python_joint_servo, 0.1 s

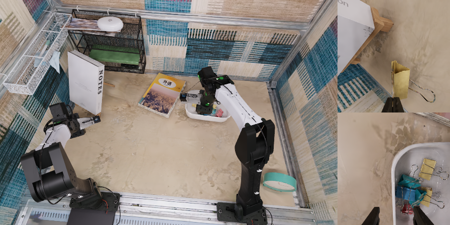R joints 23 119 111 -68 -3 -62, 420 -119 140, 18 14 -97, 98 -10 17, 37. L joints 28 82 44 -17 8 92, 319 450 85, 54 15 -83, -75 -34 -56, 2. Camera -99 0 928, 52 3 -85, 8 -100 1
right.servo_j([0.401, 2.082, 1.935, -1.182, -0.052, -1.077])
right.gripper.move(0.037)
left.servo_j([0.493, 1.435, 0.760, -0.292, 0.136, 1.612])
left.gripper.move(0.002)

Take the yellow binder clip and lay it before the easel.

right.servo_j([0.396, 2.116, 1.945, -1.214, -0.009, -1.090])
right.gripper.move(0.036)
left.servo_j([0.541, 1.476, 0.678, -0.067, 0.145, 1.684])
left.gripper.move(0.000)
